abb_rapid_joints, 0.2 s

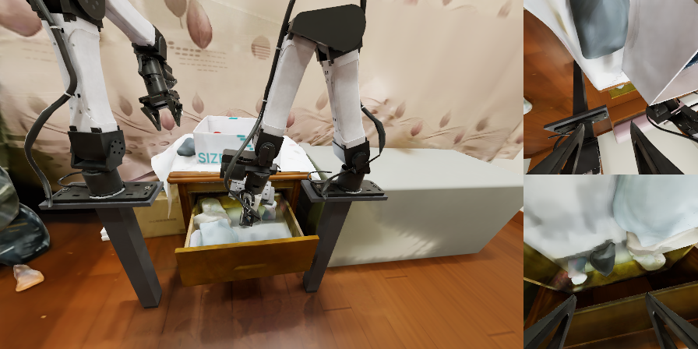R joints 89 115 38 -7 28 -82, 84 -39 173, 46 10 -88, 13 97 18, 91. L joints -10 99 76 -88 19 3, 212 219 379, -39 -26 -88, -9 -94 32, 59. Camera -410 9 548, 86 -14 -49, -13 -99 7
T_ROB_R: MoveAbsJ [89.1,114.8,38.2,-6.9,27.8,-82.3], vmax, fine, tool0;
T_ROB_R: g_MoveTo 91.2;
T_ROB_L: MoveAbsJ [-9.7,99.2,75.6,-88.2,19.4,3.0], vmax, fine, tool0;
T_ROB_L: g_MoveTo 59.3;

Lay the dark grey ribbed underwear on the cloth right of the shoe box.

T_ROB_R: MoveAbsJ [86.2,124.4,36.3,3.7,30.4,-89.3], vmax, fine, tool0;
T_ROB_R: g_MoveTo 91.8;
T_ROB_L: MoveAbsJ [-9.8,99.2,75.4,-88.2,19.2,3.0], vmax, fine, tool0;
T_ROB_L: g_MoveTo 59.6;
